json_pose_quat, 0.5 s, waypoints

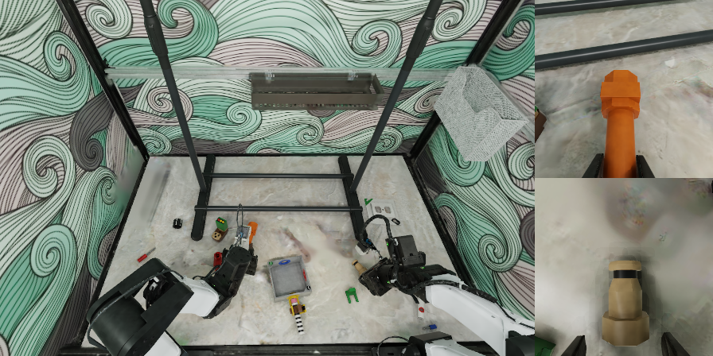R 223 -246 29, 34 20 -92, 50 -87 0, 51. L 312 129 53, 84 -21 -50, -24 -97 1, 21. Camera -52 74 844, 63 -1 -78, -1 -100 1
{"right": {"position": [0.223, -0.246, 0.029], "rotation": [0.054, -0.946, -0.253, -0.194], "gripper": 0.051}, "left": {"position": [0.312, 0.129, 0.053], "rotation": [0.066, 0.860, -0.103, 0.495], "gripper": 0.021}}

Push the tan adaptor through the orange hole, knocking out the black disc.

{"right": {"position": [0.229, -0.241, 0.024], "rotation": [0.055, -0.944, -0.256, -0.203]}, "left": {"rotation": [0.066, 0.861, -0.103, 0.494], "gripper": 0.000}}
